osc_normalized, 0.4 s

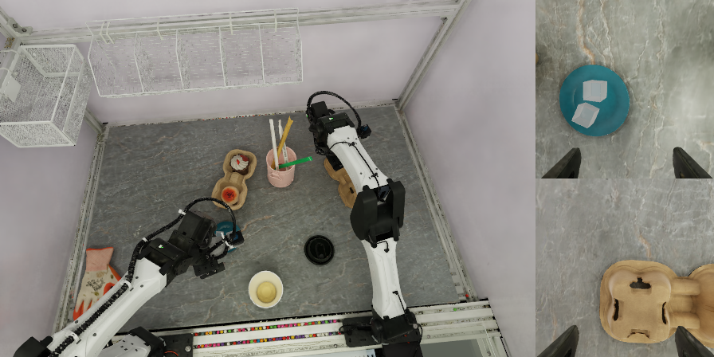R 514 -279 79, 20 -44 -87, -95 -30 -7, 77. L 232 123 89, 20 -30 -93, -96 -27 -12, 73. Camera 54 -17 895, 43 -2 -90, -9 -100 -2

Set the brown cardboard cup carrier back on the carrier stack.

[0.001, -0.001, -0.001, -0.001, 0.008, -0.002, -0.71, 0.002, -0.001, 0.000, 0.001, -0.005, -0.004, -0.59]
